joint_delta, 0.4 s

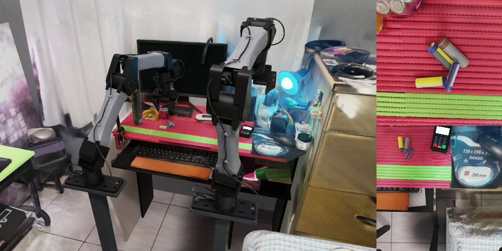R joints -13 77 98 -84 -6 -12, 275 -271 316, 46 1 -89, 1 -100 -1, 92. L joints -16 132 124 -78 -1 -19, 449 110 108, 7 1 -100, 5 -100 0, 66. Camera -626 -267 669, 84 21 -50, 24 -97 0

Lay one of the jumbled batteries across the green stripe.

L497522494526514028499
